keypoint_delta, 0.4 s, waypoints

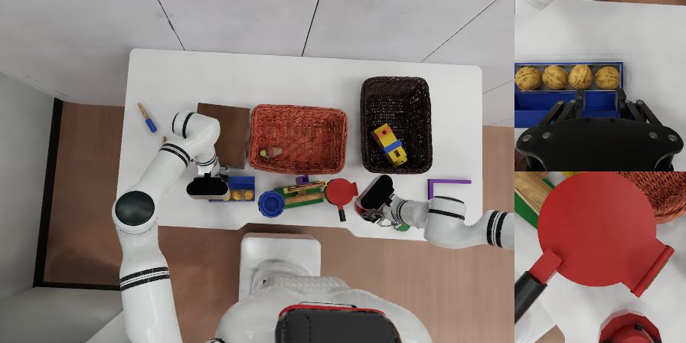R 334 873 -37, -5 100 2, 64 1 77, 48. L -132 885 23, 1 94 -35, -100 1 0, 33. Camera 955, -1 100 8, 100 1 0

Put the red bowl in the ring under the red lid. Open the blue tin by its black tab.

R528491474472488561418491490 L503449490514505503523495502
